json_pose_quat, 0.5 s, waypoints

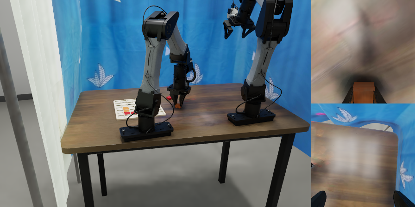R 268 -278 318, 46 -2 -89, 0 -100 2, 92. L 216 19 14, -1 0 -100, -63 -77 0, 25. Camera -798 414 482, 89 -24 -39, -27 -96 0
{"right": {"position": [0.268, -0.278, 0.318], "rotation": [0.011, 0.971, 0.001, 0.237], "gripper": 0.092}, "left": {"position": [0.216, 0.019, 0.014], "rotation": [0.001, 0.942, -0.336, -0.003], "gripper": 0.025}}

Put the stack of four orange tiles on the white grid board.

{"left": {"position": [0.242, 0.047, 0.072], "rotation": [0.009, 0.963, -0.268, 0.017], "gripper": 0.018}}
